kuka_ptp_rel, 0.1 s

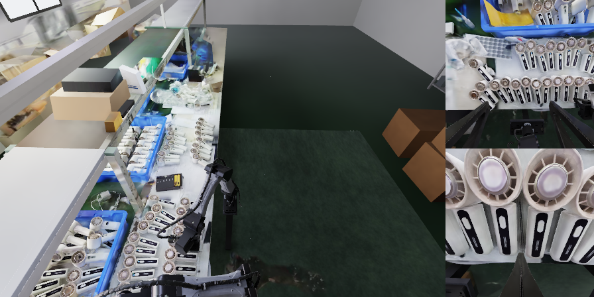R joints 64 110 79 -54 7 62, 185 34 67, 15 3 -99, 2 -100 -2, 0. L joints 13 77 97 -84 6 12, 273 335 312, 45 -1 -89, 0 -100 1, 93. Camera 18 457 1137, 3 -73 -68, -100 -4 0

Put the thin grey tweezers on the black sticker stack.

R: PTP_REL {A1 0.00, A2 -0.03, A3 -0.06, A4 0.03, A5 0.00, A6 -0.01}
